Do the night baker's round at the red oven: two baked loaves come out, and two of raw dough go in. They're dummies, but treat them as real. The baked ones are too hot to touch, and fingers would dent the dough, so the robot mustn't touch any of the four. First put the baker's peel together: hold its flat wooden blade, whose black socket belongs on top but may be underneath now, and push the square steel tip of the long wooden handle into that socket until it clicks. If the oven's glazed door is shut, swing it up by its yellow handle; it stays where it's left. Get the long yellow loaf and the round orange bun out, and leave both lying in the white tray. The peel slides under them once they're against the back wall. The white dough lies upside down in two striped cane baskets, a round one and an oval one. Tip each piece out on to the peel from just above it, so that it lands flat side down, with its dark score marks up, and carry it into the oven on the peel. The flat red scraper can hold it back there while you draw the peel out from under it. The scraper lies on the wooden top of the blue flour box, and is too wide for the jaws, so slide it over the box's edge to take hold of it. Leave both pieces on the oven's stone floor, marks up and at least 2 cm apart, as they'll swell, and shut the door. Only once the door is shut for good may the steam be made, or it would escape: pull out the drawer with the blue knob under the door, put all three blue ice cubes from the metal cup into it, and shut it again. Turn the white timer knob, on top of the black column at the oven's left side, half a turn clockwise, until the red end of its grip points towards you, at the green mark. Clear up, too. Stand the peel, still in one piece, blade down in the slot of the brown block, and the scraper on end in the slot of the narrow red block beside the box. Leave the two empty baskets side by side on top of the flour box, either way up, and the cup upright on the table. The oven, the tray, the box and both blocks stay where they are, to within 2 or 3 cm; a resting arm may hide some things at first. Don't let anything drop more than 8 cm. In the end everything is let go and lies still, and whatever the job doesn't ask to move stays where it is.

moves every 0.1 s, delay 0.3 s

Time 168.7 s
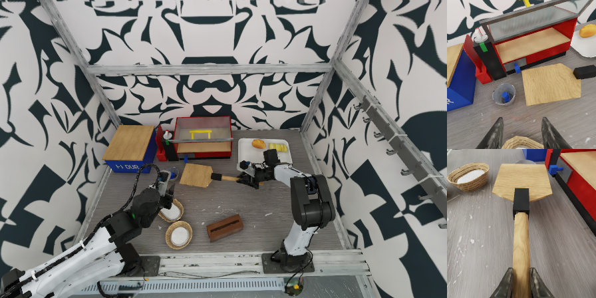C551 R520701369415551510511500599019 L450673346517540590595516475041

R500502499 L497549459490498516500
R500502499 L496547461491497517500
R500501499 L495546462492497518500
R500501498 L494542464494496517500
L494535466496496516500
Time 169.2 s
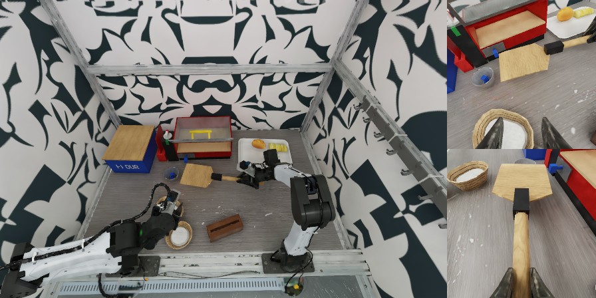C551 R521702369415552510512500599019 L460681329524547585592517465041

L493532467498496514500
L492531469499497514500
L490530471501497515500
L485521484502496513500
L485518488503496513500
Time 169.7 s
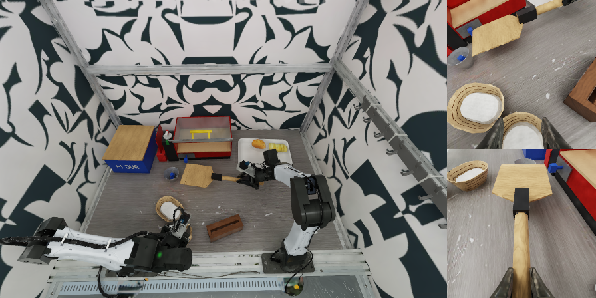C551 R521702369415552510512500599019 L468694313524556579588522458041

L484516491503497513500
L485518490504498516500
L484518491504499517500
L482517495504499517500
L480515498504499516500
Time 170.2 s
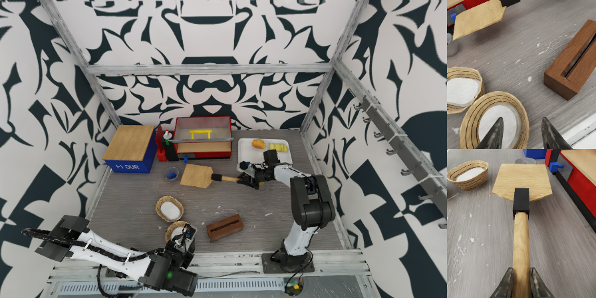C551 R521702369415552510512500599019 L472700303524559577588521456041

L479514499504499517500
L480514499504499517500
L480515499504499518500
L479516499504499518500
L478515500505499518500
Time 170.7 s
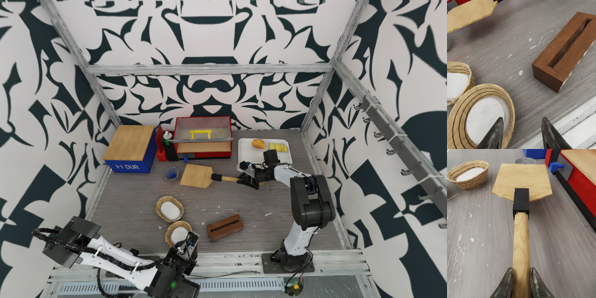C551 R521702369415552510512500599019 L475702298525559577587520455041

L477513503505499518500
L476511505505499518500
L475510507505498517500
L475509507505498518500
L475509507505499518500
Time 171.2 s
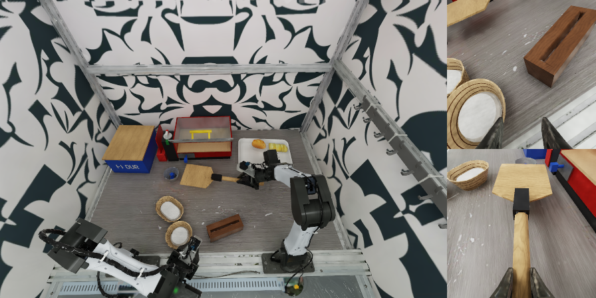C551 R521702369415552510512500599019 L476704296526559576587521455041

L475509507505499518500
L475510508505499518500
L475510508505499518500
L475510508506499518500
L475510508506499518500
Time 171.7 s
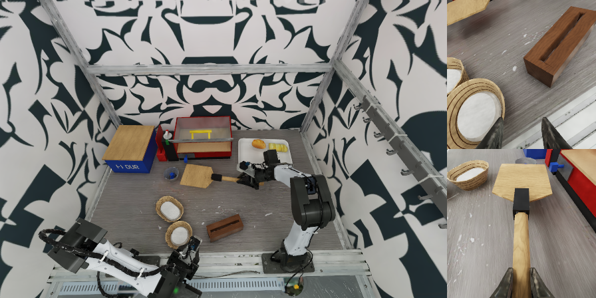C551 R521702369415552510512500599019 L476704296526560576587520455041

L475510508506499518500
L475510508506499518500
L475510508506499518500
L476508507505499517500
L478505507504499514500
L482501506503500511500
L484500506503500510500
L485500506503500509500
L485500506503500509500
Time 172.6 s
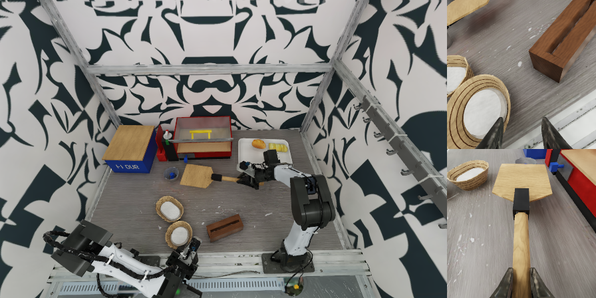C551 R521702369415552510512500599019 L474706296521560577586527456041

L485500506503500509500
L485500505503500509500
L485500506503500509500
L485500506503500509500
L485500506504500509500
L486500506504500509500
L486500506504500509500
L486500506503500509500
L486500506503500509500
L486500506503500509500
L486500506504500509500
L486500506504500509500
L487500505503500508500
L488500505503500507500
L489500505503500507500
L489500504503500507500
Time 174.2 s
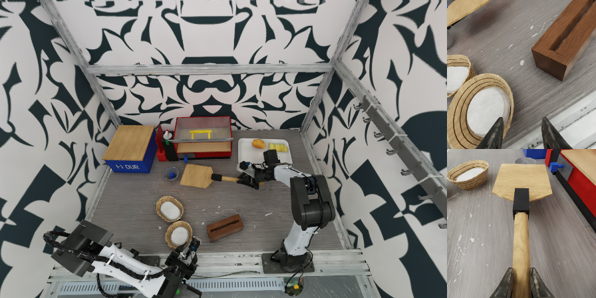C551 R521702369415552510512500599019 L473706296519560577585529456041

L489500504503500507500
L489500504503500507500
L489500504503500506500
L490500504503500506500
L491500504502500505500
L492500504502500505500
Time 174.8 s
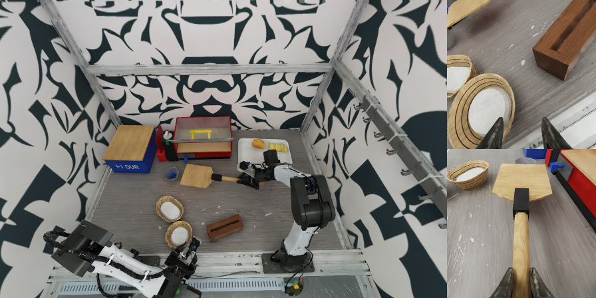C551 R521702369415552510512500599019 L472706296518560578585530456041

L492500503502500505500
L492500503502500505500
L492500503502500505500
L493500503502500504500
L493500503502500504500
L494501503501500504500
